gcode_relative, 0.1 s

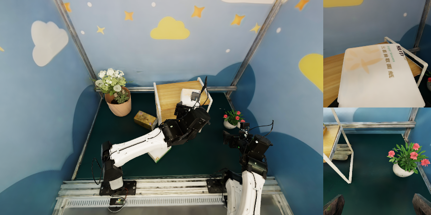R 234 -349 207, 90 -1 -43, -2 -100 0, 91. L 289 -77 393, 95 -21 -21, -23 -97 -6, 81. Camera -118 75 875, 63 -3 -78, -2 -100 2

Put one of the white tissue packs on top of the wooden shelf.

T1 G91 G1 X0.0 Y0.0 Z0.0 A0.0 B0.0 C0.0 S91.5
T2 G91 G1 X16.4 Y-6.4 Z0.0 A-0.2 B0.4 C0.6 S40.1
